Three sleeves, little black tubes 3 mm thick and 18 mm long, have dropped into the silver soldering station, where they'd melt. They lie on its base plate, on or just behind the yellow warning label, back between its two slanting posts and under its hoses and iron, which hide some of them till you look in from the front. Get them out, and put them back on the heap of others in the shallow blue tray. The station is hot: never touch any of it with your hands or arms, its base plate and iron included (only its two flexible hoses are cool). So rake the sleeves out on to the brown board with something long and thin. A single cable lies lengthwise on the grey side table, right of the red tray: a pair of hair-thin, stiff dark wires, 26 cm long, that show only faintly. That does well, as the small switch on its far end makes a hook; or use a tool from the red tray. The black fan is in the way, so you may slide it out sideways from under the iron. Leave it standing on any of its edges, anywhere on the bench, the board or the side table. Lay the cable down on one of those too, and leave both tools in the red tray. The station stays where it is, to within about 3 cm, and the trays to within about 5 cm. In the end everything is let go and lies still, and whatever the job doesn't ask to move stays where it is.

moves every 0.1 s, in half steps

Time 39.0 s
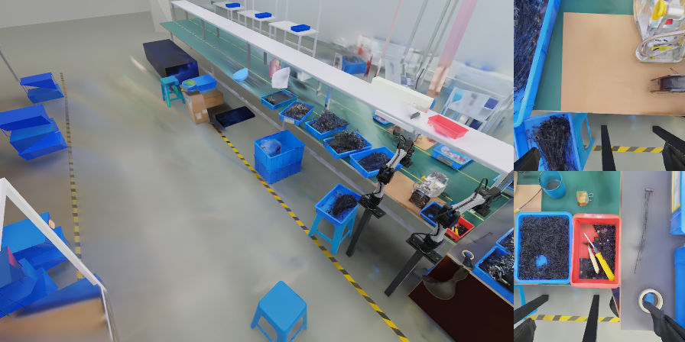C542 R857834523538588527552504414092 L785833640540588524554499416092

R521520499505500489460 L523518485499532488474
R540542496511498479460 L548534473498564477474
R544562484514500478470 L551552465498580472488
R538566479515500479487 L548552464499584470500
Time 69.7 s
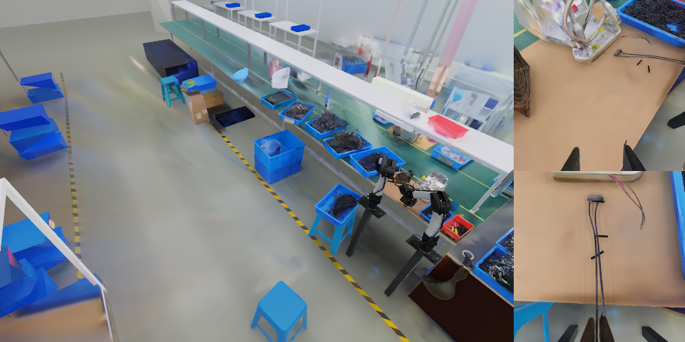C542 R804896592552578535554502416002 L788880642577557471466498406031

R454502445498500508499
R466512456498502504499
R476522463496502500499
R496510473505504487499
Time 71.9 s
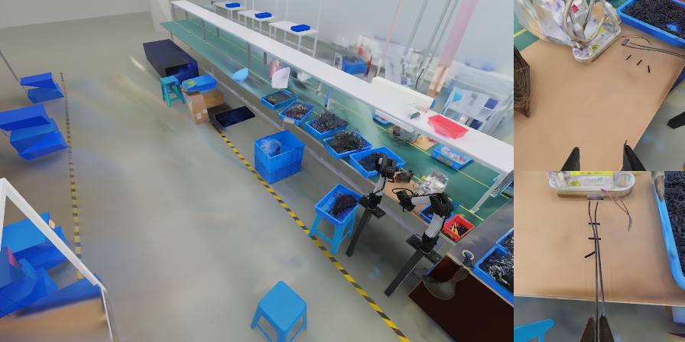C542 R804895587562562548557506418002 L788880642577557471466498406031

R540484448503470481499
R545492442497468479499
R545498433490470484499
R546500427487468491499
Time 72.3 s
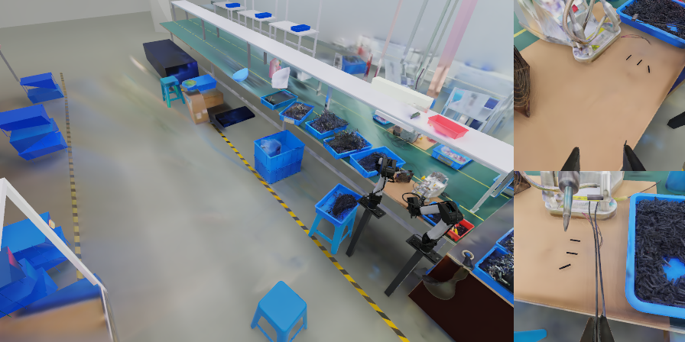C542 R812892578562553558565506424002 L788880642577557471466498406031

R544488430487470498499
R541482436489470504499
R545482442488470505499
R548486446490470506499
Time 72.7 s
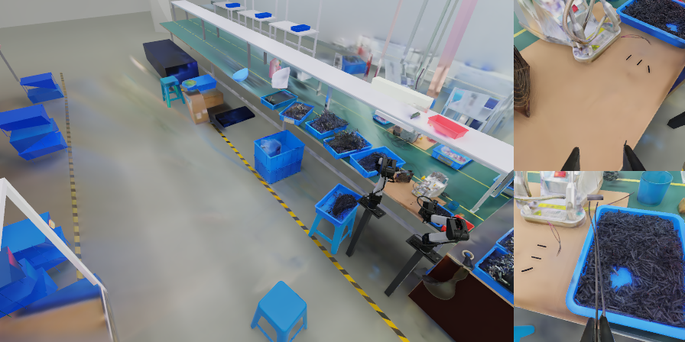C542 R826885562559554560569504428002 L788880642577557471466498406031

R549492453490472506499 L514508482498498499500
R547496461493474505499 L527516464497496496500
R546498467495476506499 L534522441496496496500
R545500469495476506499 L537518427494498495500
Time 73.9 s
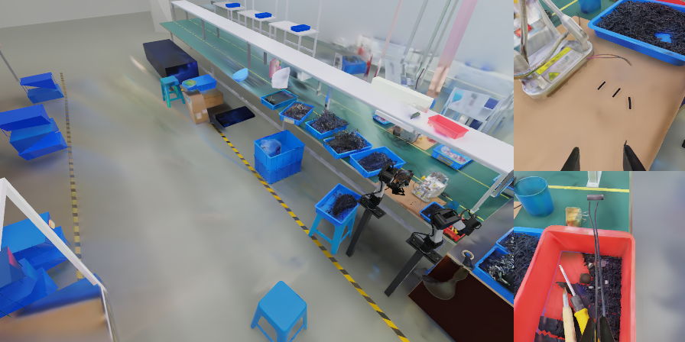C542 R873885525564558550559503420002 L806893616583549473464509407031

R620498435507498495499 L527536442493494505500
R624498433507500495499 L527546446492496507500
R616518435507502495499 L530552455493496510500
R609536441504504496499 L532554463493498510500
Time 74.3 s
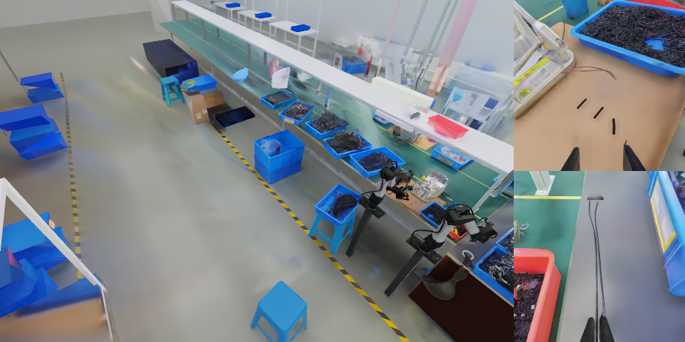C542 R893888510569557544552502415002 L812898607583547470462509408031

R569572465504500502499 L520536474495500509500
R541592485504498504499 L504520484496500507500
R518566500504494504499 L503502495
R506538505506494505499 L503502495
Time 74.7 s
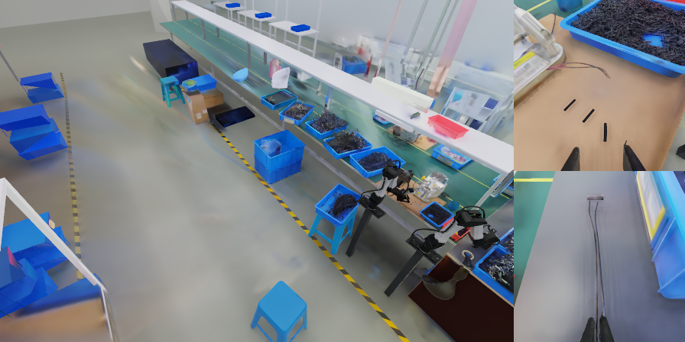C542 R900899506570558542550502413002 L813902605581549469461506408031

R505512507505494503499 L503500495
R505508507506494501499 L502500496
R505508507506494501499
R504508509506494501499 L502502496
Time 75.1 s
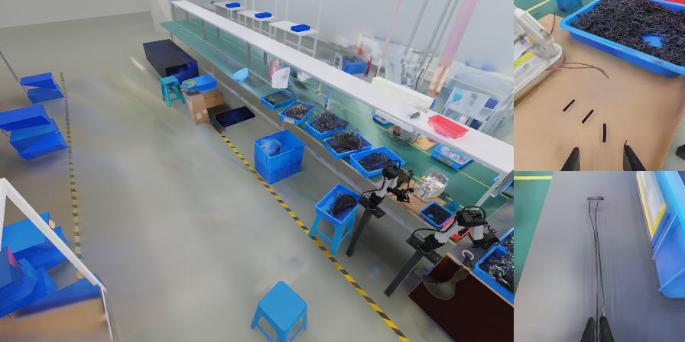C542 R900900506569559542550503414002 L813902605581549469461506408031

R504504509504494500499
R505496507503494499499
R507492504
R505496503
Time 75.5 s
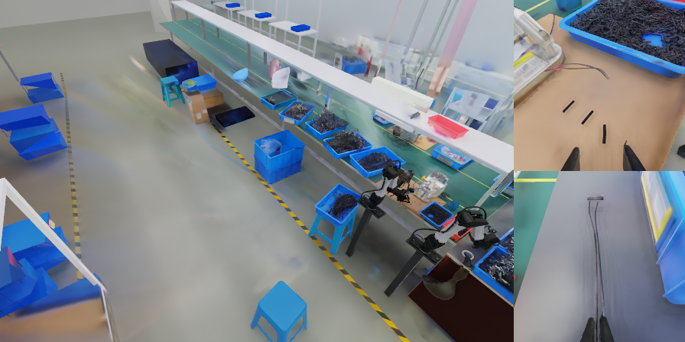C542 R901900507569557544552503415002 L814902605581549469461507408031

hold
R497504501
hold
hold
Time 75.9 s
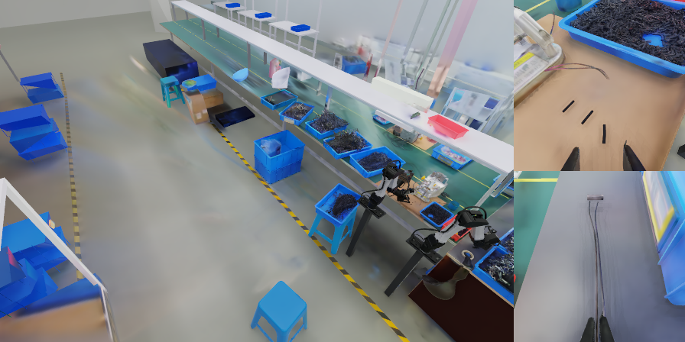C542 R900900507568558545553504415002 L814902605581549469461507408031

hold
hold
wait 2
R501506498 L508510497500498500500
R501514498 L518520496499496502500
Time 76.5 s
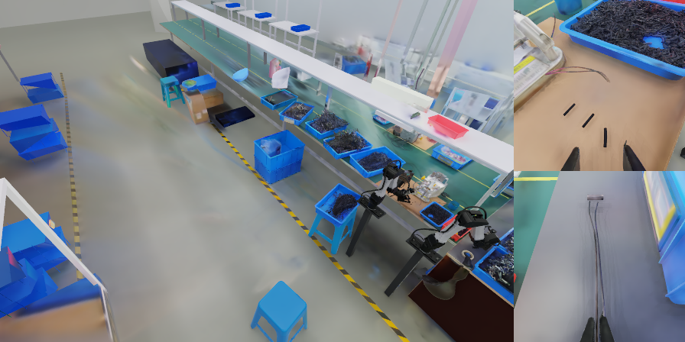C542 R900901507568558545553504415002 L815902604582548469461508408031

R500520500 L516528490498496504494
R500520500 L513528491498496504494
R497518501 L510524494498498504494
R496518500 L504526496
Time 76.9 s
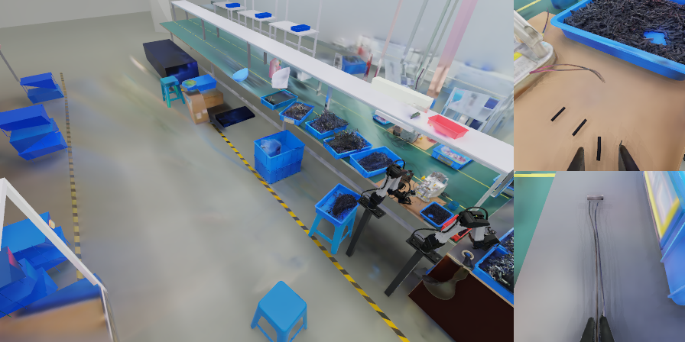C542 R901903507568558545553504415002 L817906602582549469461507408024

R494516499 L503518499499498502494
R493516501 L502512501500500500495
R493514501 L499508502
R491514500 L500506500
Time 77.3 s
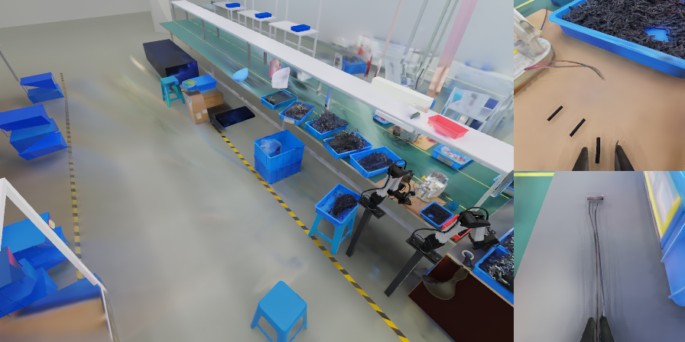C542 R901903507568557545553504415002 L817908602582549469461507408018

R491512500 L500506500
R491512500 L499506502
R491512500 L499506502
R488512501 L499506502
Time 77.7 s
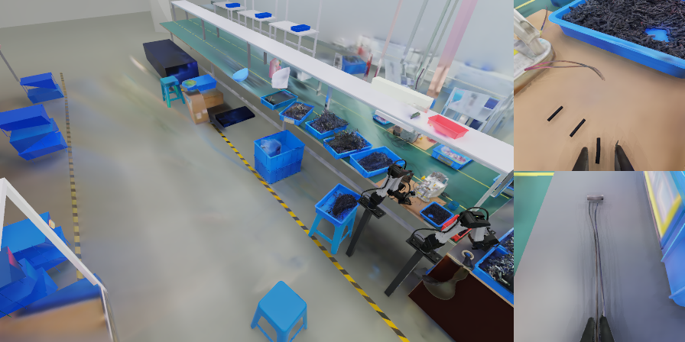C542 R901904507569557545553503415002 L817908602582548469461507408018

R491510500 L500504500
R496506500 L499504502
L499504502
L499504502
R498502499502502501524 L499502502
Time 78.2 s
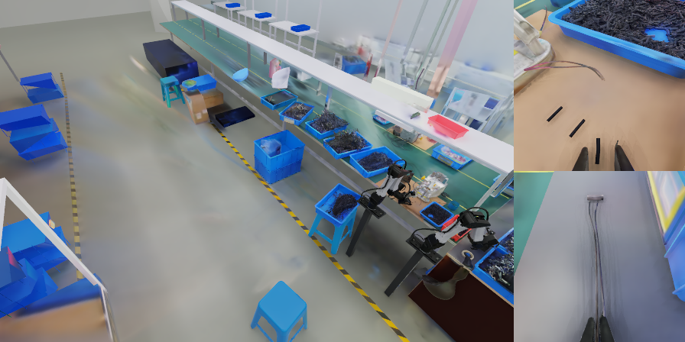C542 R900905507568558545553504415002 L818908602582548469461507408018

R498502499502502501524 L499500502
R500500500500500500514 L499498502499498502495
L500498500502498501495
L501498503502498501495
